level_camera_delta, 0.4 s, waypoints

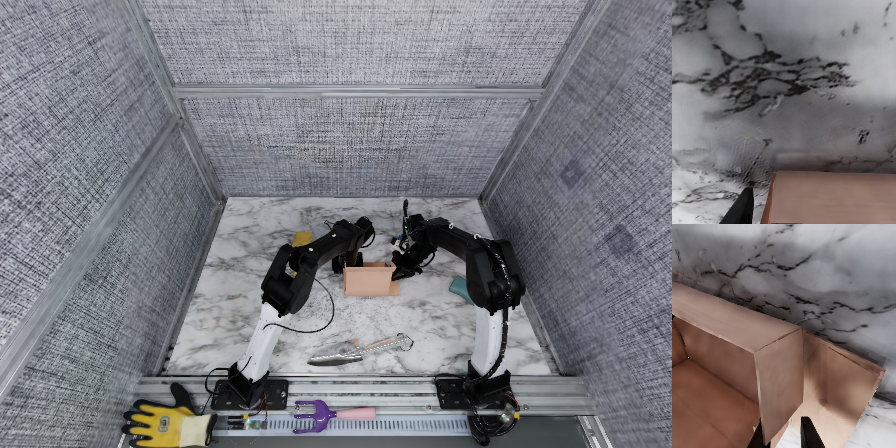R 188 844 463, -52 84 -18, 84 53 5, 18. L 35 865 492, -2 100 7, 100 2 1, 40. Camera 881, 0 77 64, 100 0 0

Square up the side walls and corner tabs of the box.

R493502499500499499499 L496512498497500503499
